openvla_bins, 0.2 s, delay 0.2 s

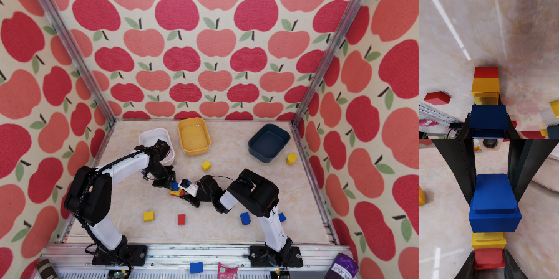R -125 259 916, -86 9 50, 27 -75 60, 31. L -170 212 884, 36 66 66, 26 -75 61, 31. Camera 894, 1 -63 -78

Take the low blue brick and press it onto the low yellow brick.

128 128 128 128 128 128 65 128 128 128 127 127 128 74
